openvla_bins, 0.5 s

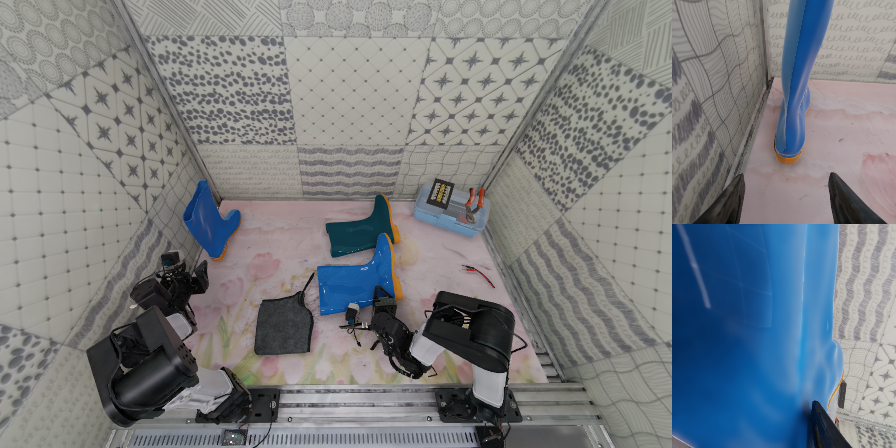R 139 228 808, -8 -54 84, -1 -84 -54, 40. L -437 129 759, -10 -57 82, 99 -8 7, 61. Camera 801, 1 -63 -77

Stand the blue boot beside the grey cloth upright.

128 105 89 138 102 156 0 128 128 128 128 128 128 173
